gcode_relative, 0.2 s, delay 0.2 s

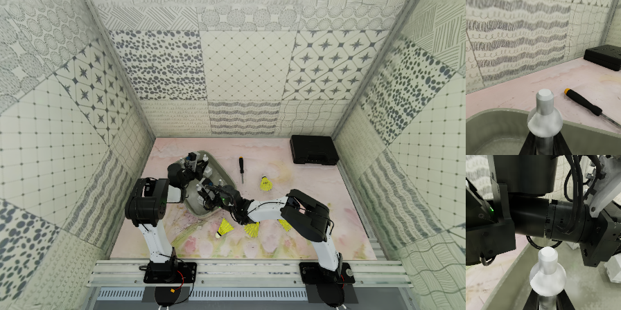R 292 203 123, 50 84 -23, 86 -51 0, 15. L 458 200 123, 78 -62 -11, -62 -78 4, 15. Camera -108 56 863, 64 1 -77, 0 -100 -1

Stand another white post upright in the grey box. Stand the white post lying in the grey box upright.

T1 G91 G1 X-0.1 Y0.3 Z-4.7 A0.0 B0.0 C0.0 S0.0
T2 G91 G1 X-0.2 Y0.3 Z-4.2 A0.0 B0.2 C-0.1 S0.0
